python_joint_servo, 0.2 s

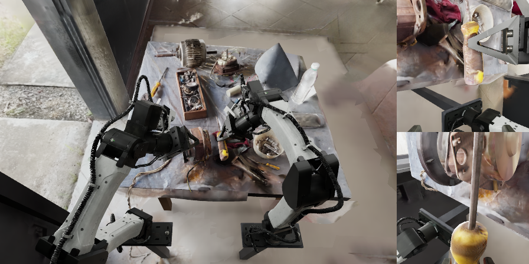R joints 14 92 87 -77 -38 11, 273 -54 192, -5 62 -78, 9 -78 -62, 25. L joints -24 59 76 -67 27 -42, 195 60 282, 34 -64 -69, 1 -73 69, 61. Camera -154 20 884, 55 1 -83, 1 -100 -1
right.servo_j([0.249, 1.612, 1.511, -1.337, -0.660, 0.190])
right.gripper.move(0.025)
left.servo_j([-0.416, 1.035, 1.325, -1.166, 0.473, -0.739])
left.gripper.move(0.061)

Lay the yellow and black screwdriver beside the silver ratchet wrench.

right.servo_j([0.274, 1.603, 1.545, -1.279, -0.716, 0.317])
right.gripper.move(0.000)
left.gripper.move(0.062)
